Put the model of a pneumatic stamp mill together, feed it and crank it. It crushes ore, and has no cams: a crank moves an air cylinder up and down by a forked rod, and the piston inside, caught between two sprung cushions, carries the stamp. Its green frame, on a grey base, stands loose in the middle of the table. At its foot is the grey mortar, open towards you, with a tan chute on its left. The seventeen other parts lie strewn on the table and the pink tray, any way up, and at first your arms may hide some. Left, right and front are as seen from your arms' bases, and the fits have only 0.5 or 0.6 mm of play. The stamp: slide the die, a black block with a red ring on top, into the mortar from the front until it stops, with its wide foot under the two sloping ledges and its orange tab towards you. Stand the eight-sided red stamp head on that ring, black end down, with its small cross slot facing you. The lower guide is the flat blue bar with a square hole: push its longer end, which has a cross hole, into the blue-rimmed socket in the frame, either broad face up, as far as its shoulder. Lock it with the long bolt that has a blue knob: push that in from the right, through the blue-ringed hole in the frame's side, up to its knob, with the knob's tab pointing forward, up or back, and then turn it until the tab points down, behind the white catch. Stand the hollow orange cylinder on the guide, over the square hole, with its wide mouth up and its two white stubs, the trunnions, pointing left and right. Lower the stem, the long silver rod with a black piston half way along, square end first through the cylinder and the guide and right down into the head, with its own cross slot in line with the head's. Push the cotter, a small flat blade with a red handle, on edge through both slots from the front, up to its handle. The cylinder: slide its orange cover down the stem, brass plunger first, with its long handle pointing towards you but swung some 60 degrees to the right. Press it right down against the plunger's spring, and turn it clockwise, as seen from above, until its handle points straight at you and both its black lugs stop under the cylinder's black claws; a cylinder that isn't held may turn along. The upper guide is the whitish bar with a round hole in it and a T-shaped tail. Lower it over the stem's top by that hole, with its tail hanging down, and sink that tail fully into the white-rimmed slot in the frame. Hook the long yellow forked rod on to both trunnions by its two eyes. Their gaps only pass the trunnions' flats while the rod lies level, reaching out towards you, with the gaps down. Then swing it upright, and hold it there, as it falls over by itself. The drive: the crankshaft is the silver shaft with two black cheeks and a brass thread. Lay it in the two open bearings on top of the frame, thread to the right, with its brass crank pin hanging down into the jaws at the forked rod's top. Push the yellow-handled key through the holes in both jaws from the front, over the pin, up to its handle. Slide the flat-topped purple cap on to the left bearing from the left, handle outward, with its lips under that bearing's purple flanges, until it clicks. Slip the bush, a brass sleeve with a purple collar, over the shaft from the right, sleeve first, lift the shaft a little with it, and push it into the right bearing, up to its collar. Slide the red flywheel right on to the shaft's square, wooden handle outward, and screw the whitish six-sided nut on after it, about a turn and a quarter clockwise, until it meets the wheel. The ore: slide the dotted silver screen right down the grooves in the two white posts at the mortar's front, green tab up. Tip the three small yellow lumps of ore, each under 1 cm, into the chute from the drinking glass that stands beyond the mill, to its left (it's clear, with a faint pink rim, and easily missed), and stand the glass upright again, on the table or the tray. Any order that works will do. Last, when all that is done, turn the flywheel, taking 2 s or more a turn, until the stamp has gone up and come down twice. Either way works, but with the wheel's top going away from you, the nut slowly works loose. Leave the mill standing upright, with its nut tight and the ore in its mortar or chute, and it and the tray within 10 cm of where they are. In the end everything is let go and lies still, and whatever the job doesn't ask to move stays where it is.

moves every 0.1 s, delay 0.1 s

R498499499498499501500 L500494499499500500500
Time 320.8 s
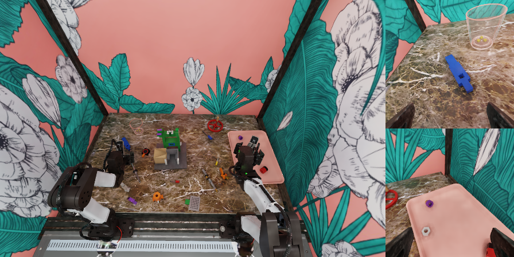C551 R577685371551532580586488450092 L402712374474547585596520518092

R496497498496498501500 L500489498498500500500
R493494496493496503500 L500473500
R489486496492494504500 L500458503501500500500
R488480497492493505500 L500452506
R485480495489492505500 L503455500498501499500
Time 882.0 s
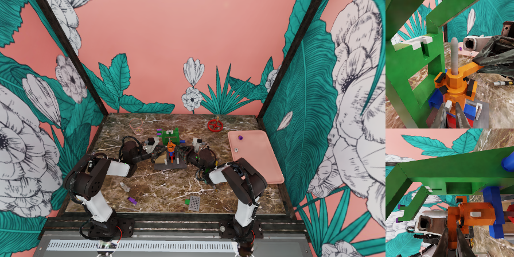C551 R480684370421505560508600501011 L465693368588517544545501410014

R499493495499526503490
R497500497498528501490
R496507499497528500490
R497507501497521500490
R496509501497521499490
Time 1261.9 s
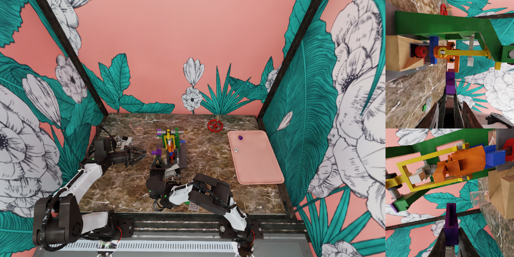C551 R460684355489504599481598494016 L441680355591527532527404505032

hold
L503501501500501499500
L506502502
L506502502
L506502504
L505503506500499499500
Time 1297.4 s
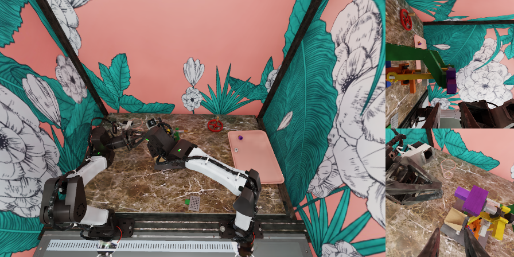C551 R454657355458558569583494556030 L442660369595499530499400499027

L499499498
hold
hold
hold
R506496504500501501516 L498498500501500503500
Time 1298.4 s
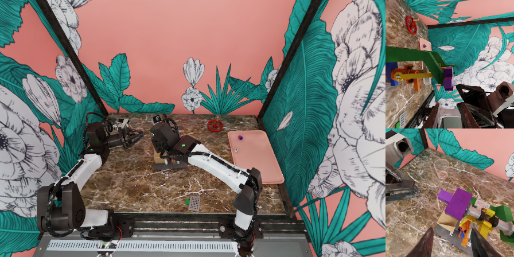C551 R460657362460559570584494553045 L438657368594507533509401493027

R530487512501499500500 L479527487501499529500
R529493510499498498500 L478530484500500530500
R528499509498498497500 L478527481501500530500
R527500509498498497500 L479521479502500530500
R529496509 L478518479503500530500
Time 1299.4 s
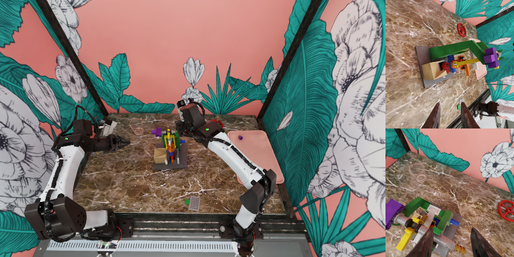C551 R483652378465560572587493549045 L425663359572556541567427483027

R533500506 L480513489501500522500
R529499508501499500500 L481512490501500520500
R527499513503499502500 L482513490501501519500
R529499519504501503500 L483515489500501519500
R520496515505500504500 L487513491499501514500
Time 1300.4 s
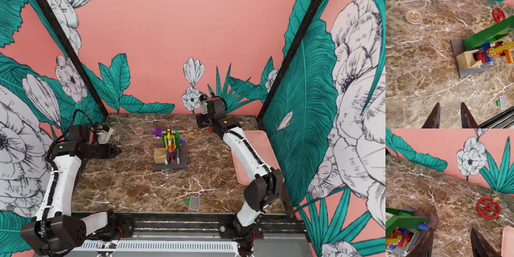C551 R507656394471560575591495540045 L415669351540579547592465481027

R513536518496505505500 L485506500503500515500
R516540520496506506500 L485506499503501516500
R514533517497505505500 L488504501503501514500
R514532516497505505500 L489504501503501513500
R515532514498505506500 L489504501503501513500
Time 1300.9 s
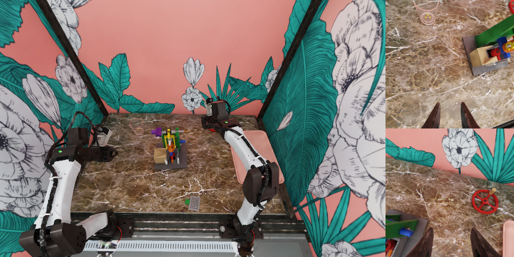C551 R515669401475563573595500532045 L411670349528582549596479481027

R520536515498507506500 L488504501503500513500
R517533513498506505500 L490503502503500511500
R518532512498505505500 L491501503503500510500
R520531510499503505500 L491501503503501509500
R525534510499503504500 L492502503502501509500
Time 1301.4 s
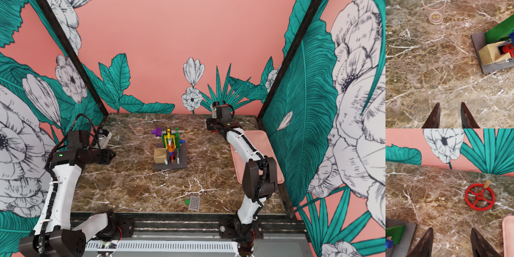C551 R523678406479565573597504524045 L409672348519584551598489481027

R521531508499502503500 L493501503502501508500
R521530506 L494501504502501507500
R522529504 L495500505502501506500
R527530503501497502500 L495499505502501505500
R525527503 L496499505502501505500
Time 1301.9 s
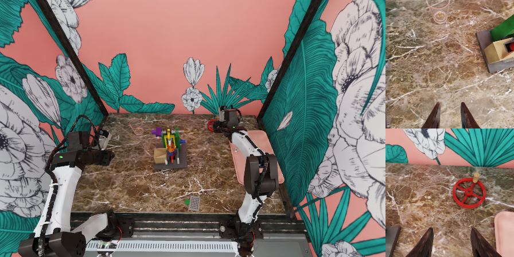C551 R535689410481565573598508518045 L408672347514584552598496481027

R524527500500496501500 L497499505502501504500
R523526497501495501500 L497499505502500503500
R527529495501494501500 L498499505502500503500
R523526495500495501500 L498499505501500503500
R524526493501495501500 L498499504
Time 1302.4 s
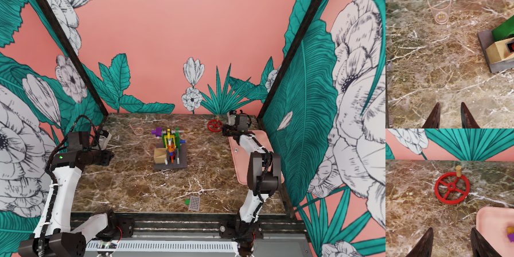C551 R549697410481565574598509517045 L407672347513584552598497481027

R523524490502494501500 L498499504
R527526487502493501500 L498499504
R522522490502494501500 L498499504
R523521489503494501500 L498499503
R522522486503493501500 L499499503
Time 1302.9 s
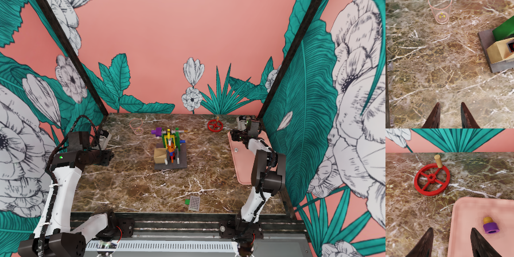C551 R563704408481564574598509518045 L407673347512584552598498481027

R525524482503492501500 L499499502500500501500
R519521485502493501500 L499499502
R519520483503493501500 L499498502
R518520482505493502500 L499497501
R514519482504493502500 L499497501
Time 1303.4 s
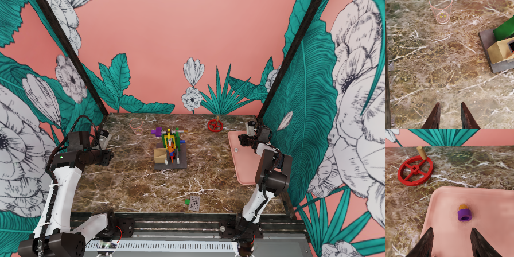C551 R576710403479561576598508520045 L407673347511584552598499481027

R515523482504494502500 L499497501
R512522485504494502500 L499497501
R503518488503494502500 L499497501
R497512500503495501500 L499497501
R491506509503496500500 L499497501
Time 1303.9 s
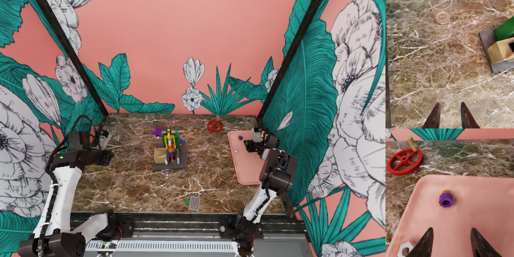C551 R585715399478558578597508522045 L407673347511584552598499481027

R490503513503497500500 L499498501
R489500516502498500500
R490497516503498500500
R492498513
R493504505
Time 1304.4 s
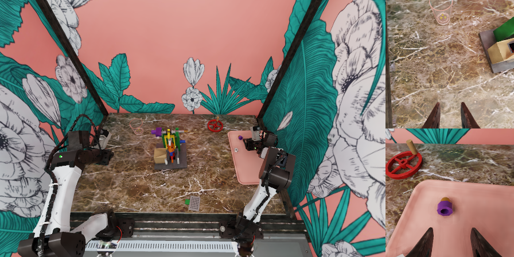C551 R584716403478556580597506523045 L407672348511584553598499480027

R491508499498499502500
R490509496497498502500
R488511494497498503500
R488511494497498503500
R488511494497498503500
R488511494497498503500
R488511494497498503500
R490510495497498502500
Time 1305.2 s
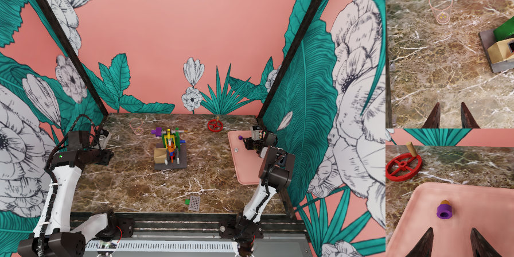C551 R584716404477555580597506523045 L407672348511584552598499480027

R493507496498498502500
R497504498
R498503498
R498502498
R498502498
R498502498
R498502498
R498502498
R498502498
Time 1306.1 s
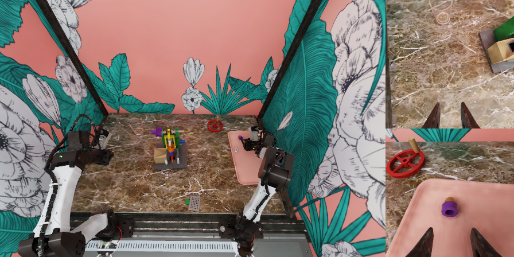C551 R582718403476556579597507524045 L407672348511584552598499480027

R499502498
R499502498
R499502498
R499502498
R500502498
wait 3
R500502501500500498500
R499504502500500496500
R498506506502499492500
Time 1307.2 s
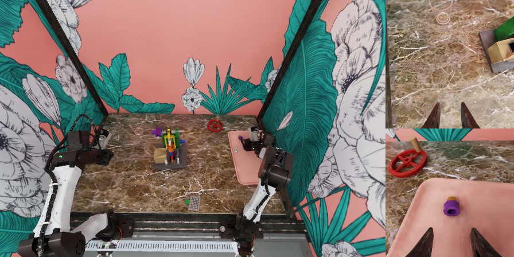C551 R582718403475556579596508525045 L407672348511584552598499480027

R497507510503499488500
R497508515504499487500
R499506516505500488500
R502502514505501490500
R505498515505502492500
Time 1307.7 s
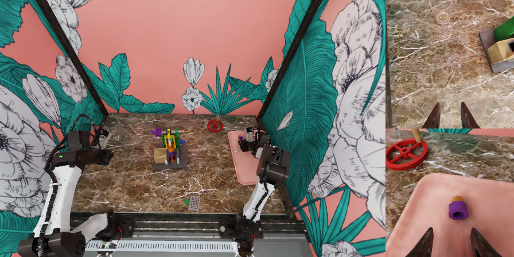C551 R578723404476558578596501528045 L407672348511584552598499480027

R505496515505502494500
R504496516504501495500
R504496517504501495500
R504493518504501495500
R503495518504502496500
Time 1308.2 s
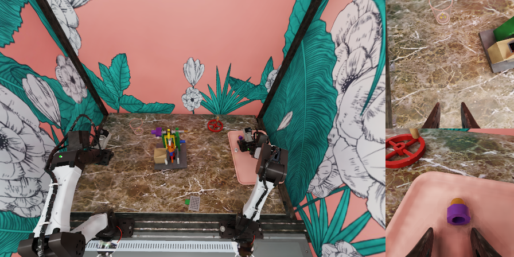C551 R578726406478558578596498529045 L407672348511584552598499480027

R503495515503502496500
R504494512503502496500
R505494509502502497500
R505494509502502497500
R505494509502502497500
R505494509502502497500
R505494509502502497500
R505494509502502497500
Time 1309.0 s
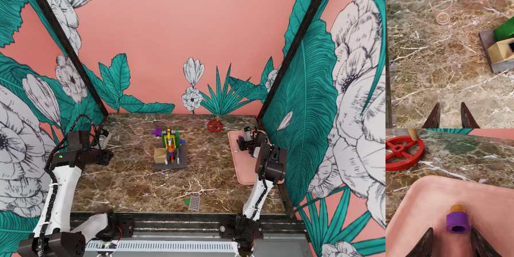C551 R578726408478557579596497529045 L407672348511584552598499480027

R504495507502502497500
R502495505
R501496503
R501495503
R501495503
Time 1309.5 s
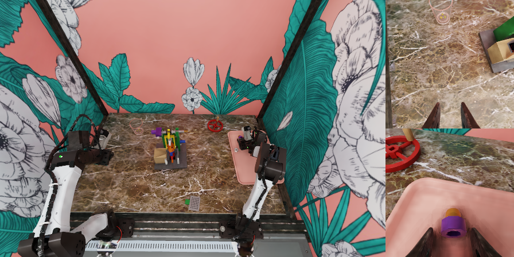C551 R578726410481558579596494527045 L407672348511584552598499480027

R501495503
R501495503
R501495503
R500495502
R500495502
R500496502
R500496502
R500495502
R500496502
R500495502
R500495502
R500496502
R500496502
R500496502
R500496502
R500496502
R500496502
R500496502
R500497501
R500497501
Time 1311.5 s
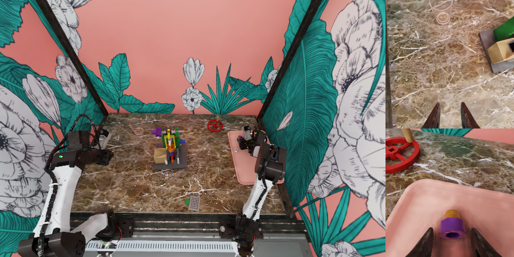C551 R579725410481557580596494527045 L407672348511584552598499480027

R500497501
R500498501
R500498501
R500497501
R501498501
R501498501
R501498501
R500498500
R500498500
R500498500
R501498500
hold
hold
hold
R500498500
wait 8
R500498500500500500460
R500499500500500500460
R500498500500500500475
R500498500500500500475
R500499500500500500475
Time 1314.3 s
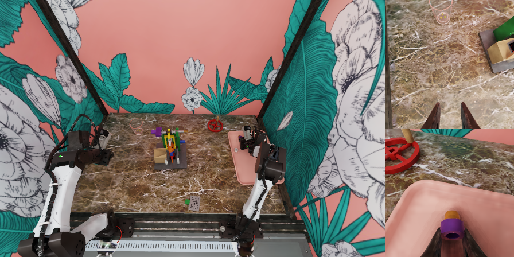C551 R579725410481557580596494527025 L407672348511584552598499480027

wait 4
R500492500
R500486500
R500478500
R500470500
R500471501
R500477500
R500489498
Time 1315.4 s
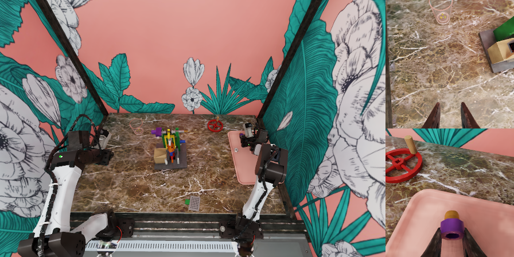C551 R579718411482556581596493527025 L407672348511584552598499480027

R499497496
R499498497
R499496498
R499496498
R500495499
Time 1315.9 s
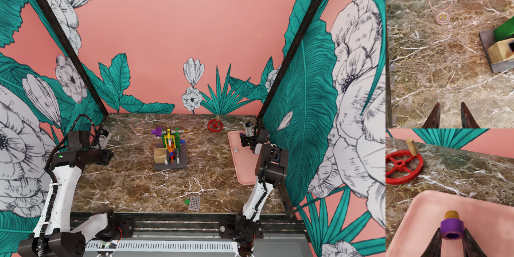C551 R579718411481557580596493527025 L407672348511584552598499480027

R500495499
R500495499
R500495499
R500495499
R500495499
R500494500
R500494500
R493492495501496501490 L506501501502499500500
R485490491501492502490 L512502503504498499500
R474485483500486504490 L525503504510497499500
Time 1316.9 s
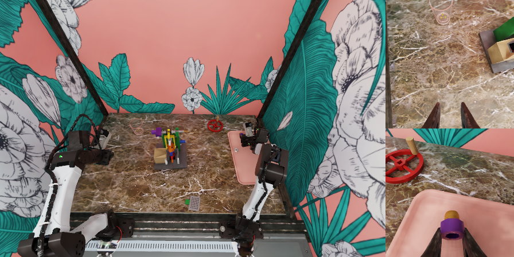C551 R578717410481557580596494527025 L408672348511584553598500480027

R464483475499482505490 L534505505513495498500
R464488473498482505490 L530505505513493498500
R464484477499481505490 L528501510515490498500
R465480482501481504490 L527500512516488497500
R465474485503480504490 L532501512517488497500
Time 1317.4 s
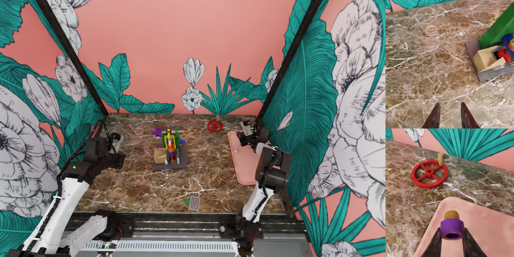C551 R570708405466554577590496543025 L423673347513576564598501478027

R473477489503485503490 L518499511514489497500
R472474489504484503490 L517499513514487497500
R470474487503482503490 L520501513515487498500
R465472484503480504490 L533504511516489499500
R471478486502484503490 L521505510512490499500
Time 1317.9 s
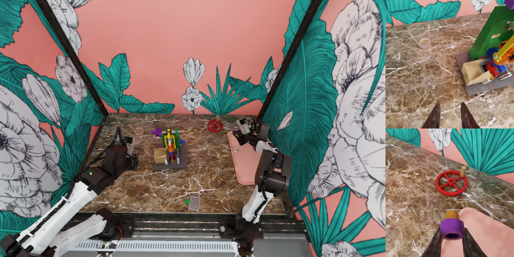C551 R561699402452549572582495558025 L437675348512565575598502482027

R469479482502483504490 L518502512514488498500
R467480479501481504490 L520498512516487497500
R464478478501480505490 L531500509518489497500
R460474476501478505490 L534502509518489497500
R459473473501477506490 L532500510520488497500
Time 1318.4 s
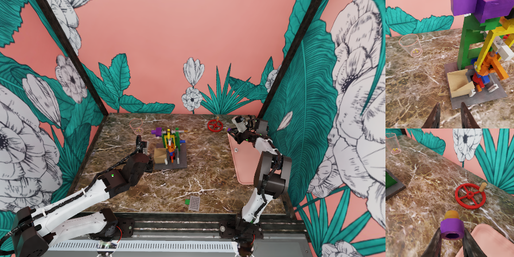C551 R551691397438546564569494572025 L452678349510554583599504486027

R462475473501478506490 L529497510520488496500
R463482473498478507490 L529490509520489495500
R463488473496479507490 L529483510520489494500
R464493475495480507490 L528479509519490494500
R462494473494478507490 L530480509518491494500
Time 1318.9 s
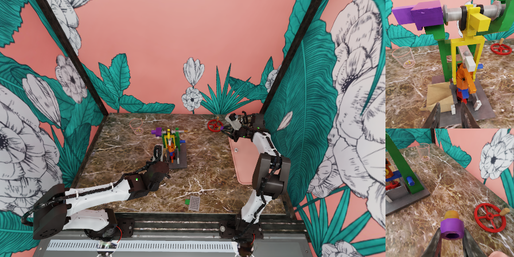C551 R539681391423541549550491586025 L468680351505537593600505492027

R460495472493476508490 L531481508518491494500
R467498475492480507490 L523485506515492495500
R466496472492480508490 L521490504514493497500
R466494470491480508490 L521491503513493497500
R469492473492482508490 L520492502512494497500
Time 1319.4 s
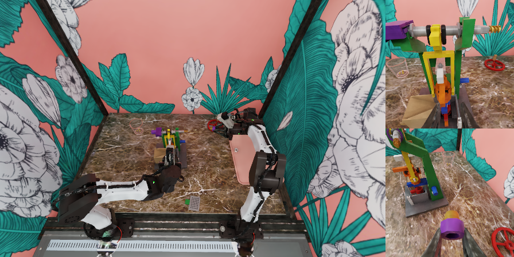C551 R527674384413539529528490596025 L480678353502521598600502498027

R467490472492481508490 L523493502512494497500
R467490470491480508490 L523493501513494497500
R475495476490484508490 L518493501510494497500
R477496476490486508490 L515494500509495497500
R480497476488487507490 L512491500508495497500
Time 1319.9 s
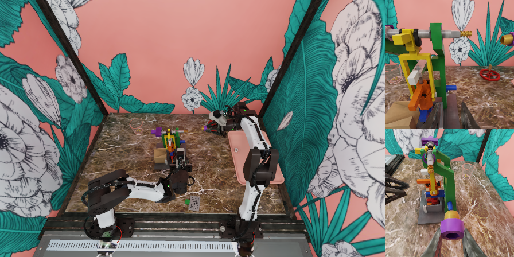C551 R516668378407536510506487599025 L491679354498508600600500502027

R484497481489490506490 L510493500507496498500
R485494483491493506490 L507498498504498500500
R487495483491496506490 L502499498503498501500
R489492486492497506490 L502499498
R490490487493498506490 L504502499
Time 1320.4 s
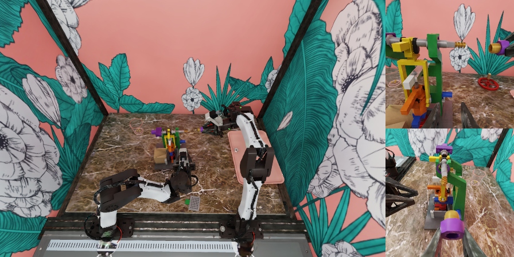C551 R512665375406535501496487599025 L494677354494500600600496506027

R491489488494498505490 L504504499
R493488489494499505490 L504505499
R494492489493499504490 L502507498499501504500
R495496490492500504490 L500509498499501505500
R495500490491500503490 L499511498499502505500
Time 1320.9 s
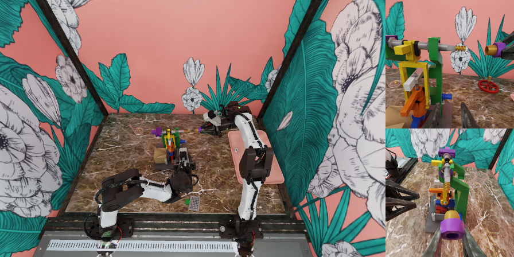C551 R509664374406534500495487599025 L494676355493499600600494507027

R496502489491500503490 L499511498498502506500
R496502489491500503490 L499512498498502506500
R497502490491500503490 L499511498498502506500
R498500490492499503490 L500511499498502506500
R498500490492499503490 L500510499498502505500
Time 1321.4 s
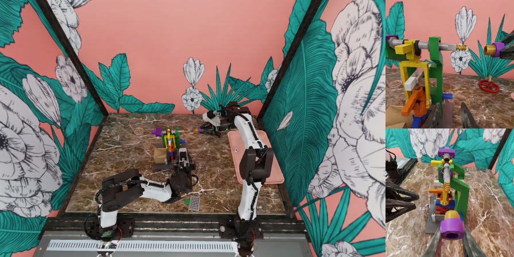C551 R509665374406534500496487599025 L494676354493499600600495507027

R498500490492499503490 L500510499499502505500
R498499490491499503490 L500510499499502505500
R498500490491499503490 L500509498499502505500
R498500490492499503490 L500510499498502505500
R498499490492499503490 L500510499498502506500
R498499490492499503490 L500510499498502506500
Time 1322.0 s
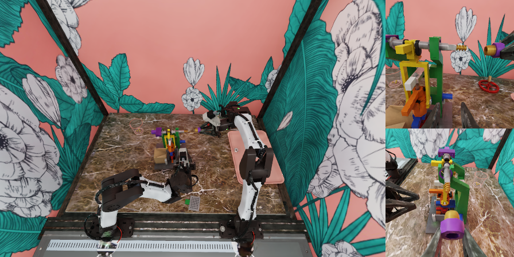C551 R509665374406534500496488599025 L494676354493499600600495507027

R498499490492499503490 L500510499498502506500
R498500490492499503490 L500510499498502505500
R498500490492499503490 L500510499499502505500
R498499491493499503490 L500509499499502505500
R498499492493499503490 L500509499499502505500
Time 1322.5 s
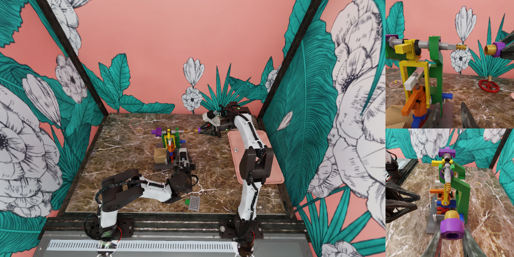C551 R509665373406534500496489599025 L494676354493499600600495507027

R498499492493499503490 L500510499498502505500
R498499492494499503490 L500510499499502505500
R498499493494499503490 L500510499499502505500
R498499493494499503490 L500510499498502506500
R498499493494499503490 L500510499498502506500
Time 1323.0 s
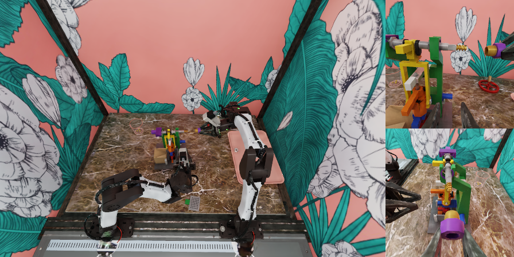C551 R509665373406534499495490599025 L494676354493499600600494507027

R498499493494499503490 L500510499498502506500
R498499493494499503490 L500510499498502506500
R498499494494500503490 L500510499499502506500
R498499494494500503490 L500509499499502505500
R498499494494500503490 L500509499499502505500
R498499494494499503490 L500510499498502505500
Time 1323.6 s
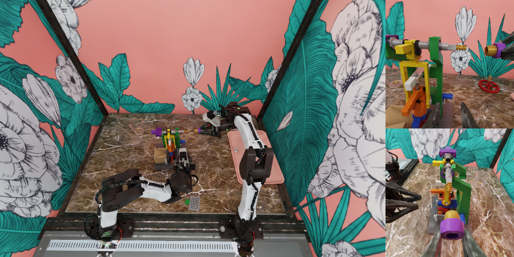C551 R509665373406534499495490599025 L494676354493499600600495507027

R498499493494499503490 L500510499498502505500
R498499493494499503490 L500510499498502505500
R498499494494499503490 L500510499499502505500
R498499494495499503490 L500509499499502505500
R498499494495500503490 L500508499499501505500
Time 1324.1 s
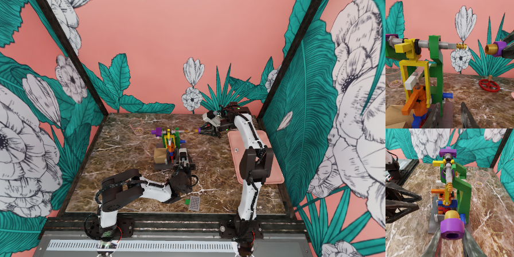C551 R509665373406534499495490599025 L493677354493500600600495507027

R498499494495500503490 L501507499499502504500
R498499494495499503490 L501506499499501504500
R498499493494499503490 L501506499499501504500
R498499493494499503490 L501506499499501504500
R498499493494500503490 L501507499499501504500
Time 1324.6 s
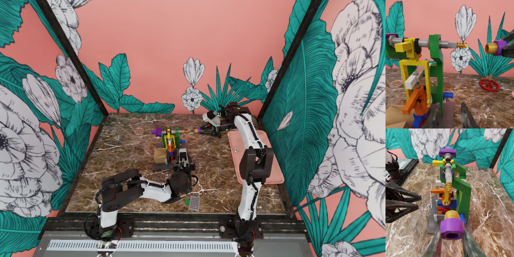C551 R509665373406534499495490599025 L493677354493500600600496507027

R498499493494499503490 L501507499499501504500
R498499493494499503490 L501506499499501504500
R498499493494499503490 L501506499499501504500
R498499494494500503490 L501506499499501504500
R498499494494500503490 L501506499499501504500
R498499494495499503490 L501506499499501504500
R498499493494499503490 L501506499499501503500
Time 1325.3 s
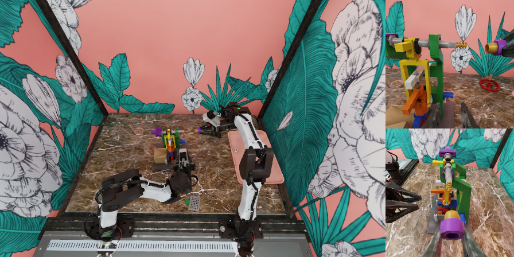C551 R509665373406534499495490599025 L493677354493500600600497507027

R498499493494499503490 L501505499499501503500
R498499493494500503490 L501503500
R498499494494499503490 L502502500
R498499494495499503490 L502502500
R498499493494499503490 L501501500
